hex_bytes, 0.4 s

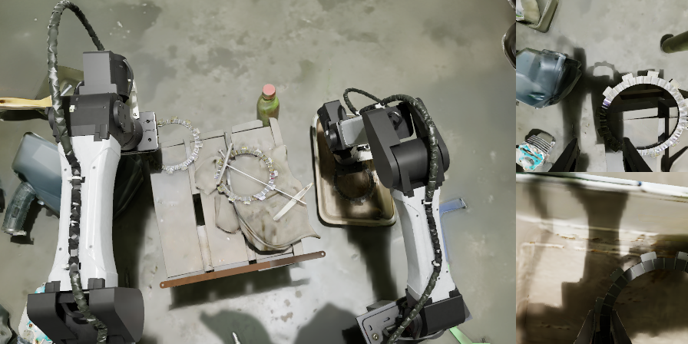R 257 1039 334, 33 94 7, 12 4 -99, 15. L -217 716 273, -4 97 24, 99 1 12, 41. Camera 1094, 1 96 28, 100 -1 0

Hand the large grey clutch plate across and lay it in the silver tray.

7CD8148B27F980E805FFF7FE8058047FA7FE8178DD
